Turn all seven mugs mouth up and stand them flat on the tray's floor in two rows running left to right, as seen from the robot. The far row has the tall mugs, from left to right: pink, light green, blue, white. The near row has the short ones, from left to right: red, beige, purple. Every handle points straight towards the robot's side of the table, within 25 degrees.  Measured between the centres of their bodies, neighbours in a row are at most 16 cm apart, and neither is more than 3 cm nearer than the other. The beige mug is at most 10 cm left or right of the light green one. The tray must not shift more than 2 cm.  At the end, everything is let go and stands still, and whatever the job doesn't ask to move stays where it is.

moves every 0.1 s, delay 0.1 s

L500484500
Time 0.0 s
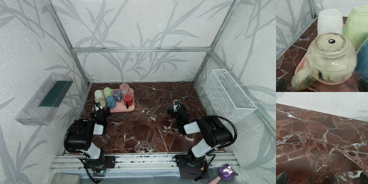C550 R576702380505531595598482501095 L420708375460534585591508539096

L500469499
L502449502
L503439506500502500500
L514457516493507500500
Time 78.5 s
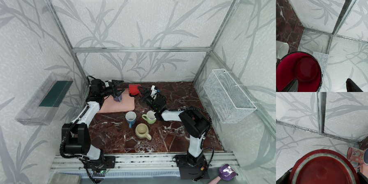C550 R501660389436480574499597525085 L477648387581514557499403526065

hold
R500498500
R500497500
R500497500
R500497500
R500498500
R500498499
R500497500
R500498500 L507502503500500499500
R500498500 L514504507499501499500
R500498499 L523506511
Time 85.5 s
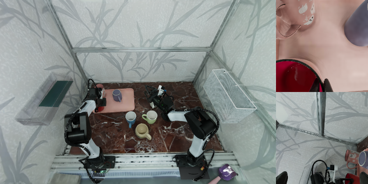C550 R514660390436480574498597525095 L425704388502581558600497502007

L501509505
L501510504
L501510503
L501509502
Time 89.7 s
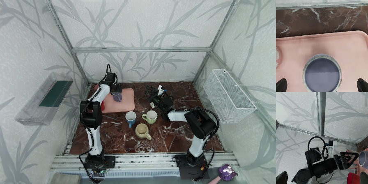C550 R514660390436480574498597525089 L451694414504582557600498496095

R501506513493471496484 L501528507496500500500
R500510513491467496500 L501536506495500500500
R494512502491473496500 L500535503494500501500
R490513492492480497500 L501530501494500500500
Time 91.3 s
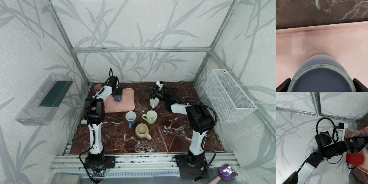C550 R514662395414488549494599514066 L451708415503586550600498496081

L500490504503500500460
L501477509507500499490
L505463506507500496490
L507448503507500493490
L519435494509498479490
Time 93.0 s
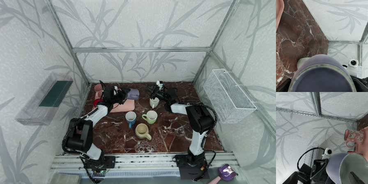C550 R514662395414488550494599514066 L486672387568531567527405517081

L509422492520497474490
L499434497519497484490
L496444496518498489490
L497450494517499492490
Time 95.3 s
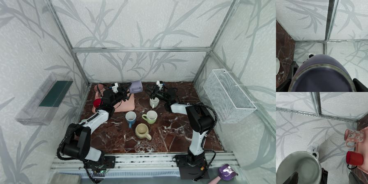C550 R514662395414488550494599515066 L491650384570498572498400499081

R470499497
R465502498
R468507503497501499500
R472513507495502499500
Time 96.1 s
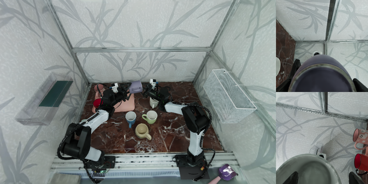C550 R500656394414483549491598519048 L490650384570499572498400500081

R495517502495499497460
R496512500497499498472
R496508499499498499482 L500502500
R496503497500498500489
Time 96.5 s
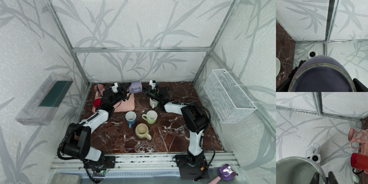C550 R500660395414487550494599515011 L490650384570498572498400499081

R496502497500498500490
R497501498500499500490
R497500498 L501499499500500500516
R497500498 L500498499500500500516
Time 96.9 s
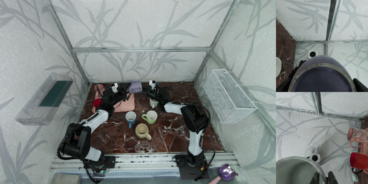C550 R500660395414488550494599514011 L490651384570499572499400500081

R505501501502499498490 L488498496501500500514
R518499506503499496490 L475500493
R514508510508498485490 L453499494501496501500
R507518513513498473490 L433498498501491501500
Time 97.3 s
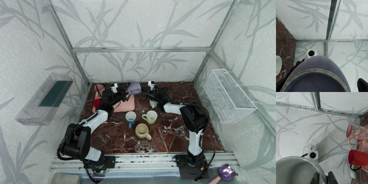C550 R498662393412490546496599516011 L488651383570500571498400501095

R499528518517499462490 L424497505502486501500
R493537518519499455490 L427501507501485501500
R488539516521498452490 L456515503496492501500
R487541514522497450490 L480523500493497501500
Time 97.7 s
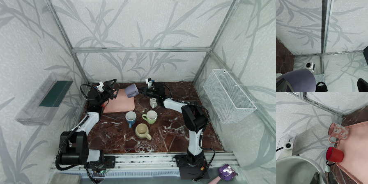C550 R494670399411517543533588535010 L461645387555493583498400493095

R486545512522497449490 L496523497493501501500
R489546512521497448490 L501523497493502501500
R493545514522498448490 L500523497493502501500
R496541517522499448490 L499523497493501501500
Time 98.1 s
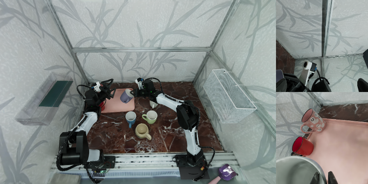C550 R484681400421545543562558553010 L460645387555494583498400493095

R500534517521499452490 L499520498493501500500
R503527517520500456490 L500514499495500500500
R512514515514502470490 L499508500
R519502514509503482490 L499505501
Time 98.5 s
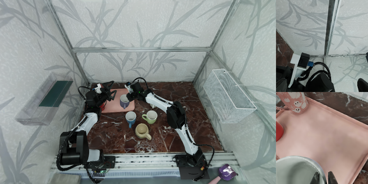C550 R475694401444567549574514566010 L461649386557498582498400498095

R521491513505504492490 L499502501
R518484515504505498490
R514480516504505501490
R512480515504505502490
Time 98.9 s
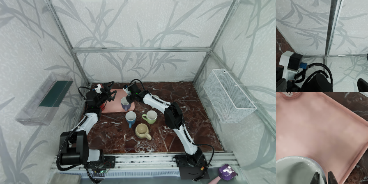C550 R477698400452572550574502567010 L461650386557499582498400500095

R509481513503504503490
R506484508503503502490
R502486503502502502490
R498488499
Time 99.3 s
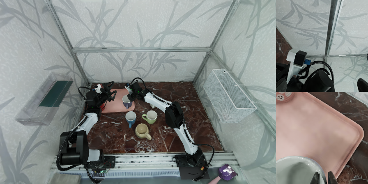C550 R480697404455571553576500565010 L461650386557499582498400500095

R498488499
R498488499
R498488499
R499489500
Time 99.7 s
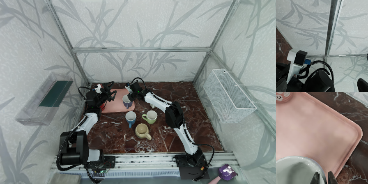C550 R480697404455571554577500564010 L461650386557499582498400500095

R499490500
R499493500
R499497500
hold
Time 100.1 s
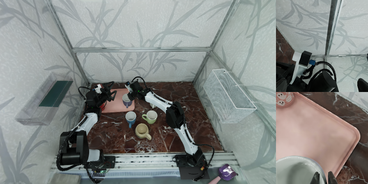C550 R480693404454570555577501564010 L461650386557499582498400500095

R500503499
R500504499
R500504499
R500504499
R500504499
R500504499
R500504499
R500503499
R500515498497499500490
R499526496495499500490
R499533496494499500490
R499537497495500500490
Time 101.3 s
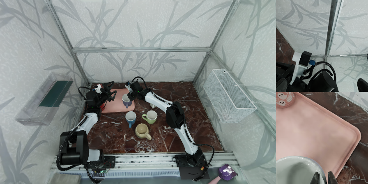C550 R480695403454570554577502564010 L461650386557499582498400500095

R499531499496500500490
R499526501
R498521501
R498520501
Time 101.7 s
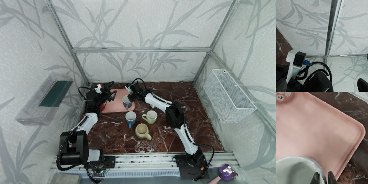C550 R480698403453571553577503564010 L461650386557499582498400500095

R499521500
R499521500497499499490
R500521500497499499490
R500521499497499498490
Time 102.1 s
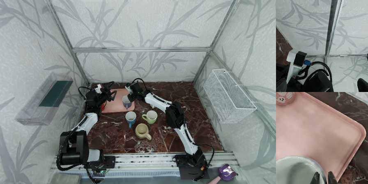C550 R479698403452570553577504564010 L461650386557499582498400500095

R501518498497500498514
R501512498498500498514
R502485499500500499512
R506468497
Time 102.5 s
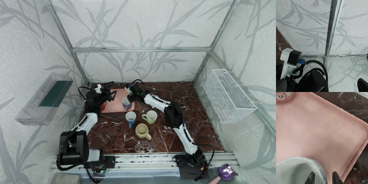C550 R478701403451570552576506564022 L461650386557499582498400499095

R524457490499503497500 L512506492506507508460
R542452483498506496500 L524512485511514515460
R570464471497510495500 L539521476518522524460
R589468469499514495500 L550529468521528530477
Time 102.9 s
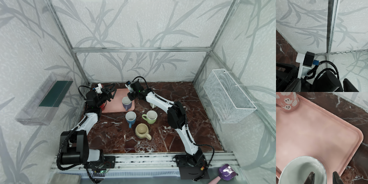C550 R484688400451568554578507563023 L465652384563498578509401490048

R599474468501517496500 L556533463524532534486
R598475473503518497500 L556533461526533535500
R595476473504518497500 L555536461526533536500
R594477473504517497500 L554538461525533536500
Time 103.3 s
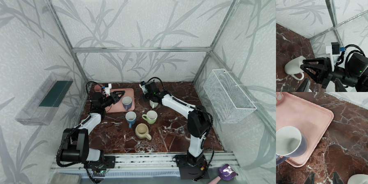C550 R515680390460568562587506549023 L481661374583506555533414460034

R594479471503517496500 L552536462526533536500
R595482469502517496500 L550536462526533536500
R595485467501517496500 L549539461525533537500
R595490464499516495500 L547543460524532538500
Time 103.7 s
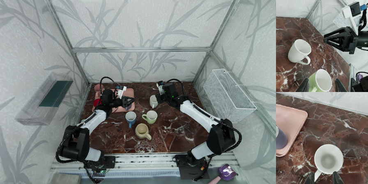C550 R544669383471562573595506532023 L498669364592525530539444426034

R593493461498515494500 L544545460524531538500
R590496458496513494500 L540546461523530539500
R580501458494511494500 L537546462523529539500
R571504460493508495500 L535545464524529540500
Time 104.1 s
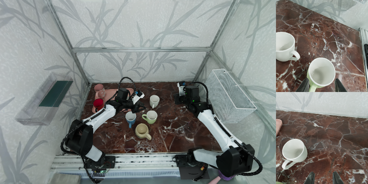C550 R572661377486556581599505514023 L513677355587547512526475407034

R541512469491503495500 L529542467522526537500
R516519477490498496500 L523539471520523535500
R498522483489495497500 L506531482513514526500
R497521485490496497500 L494522491506507517500
